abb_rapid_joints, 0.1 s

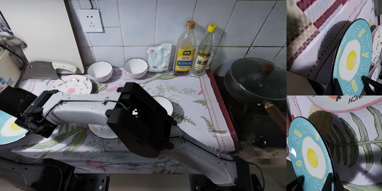R joints 75 148 130 -33 7 90, 186 392 50, 27 58 -77, -20 -75 -63, 7. L joints 85 119 83 -73 39 40, 134 537 55, 61 -30 -73, 55 -51 66, 4. Camera -88 14 544, 64 1 -77, 0 -100 -1
T_ROB_R: MoveAbsJ [75.2,147.9,130.4,-33.0,6.9,89.7], vmax, fine, tool0;
T_ROB_R: g_MoveTo 6.7;
T_ROB_L: MoveAbsJ [85.4,119.5,83.4,-72.6,39.4,40.1], vmax, fine, tool0;
T_ROB_L: g_MoveTo 4.3;

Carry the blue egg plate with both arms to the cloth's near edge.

T_ROB_R: MoveAbsJ [74.9,148.5,129.0,-31.9,6.9,85.7], vmax, fine, tool0;
T_ROB_R: g_MoveTo 0.0;
T_ROB_L: MoveAbsJ [86.6,122.2,81.3,-71.1,41.4,39.9], vmax, fine, tool0;
T_ROB_L: g_MoveTo 0.0;
